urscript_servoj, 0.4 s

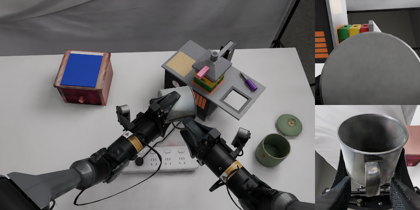R joints 17 91 -20 -6 -65 95, 312 -71 224, 78 63 1, -2 4 -100, 45. L joints -38 108 -48 7 -53 -93, 373 -37 223, 70 -71 -3, 0 -4 100, 84. Camera 8 6 847, 51 -1 -86, -2 -100 0
servoj([0.2906, 1.5820, -0.3570, -0.0977, -1.1356, 1.6628]) # right
rq_move(139) # right
servoj([-0.6681, 1.8818, -0.8370, 0.1245, -0.9187, -1.6220]) # left
rq_move(40) # left

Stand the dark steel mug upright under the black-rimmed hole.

servoj([0.2799, 1.6219, -0.3833, -0.1177, -1.1612, 1.6838]) # right
rq_move(141) # right
rq_move(144) # left
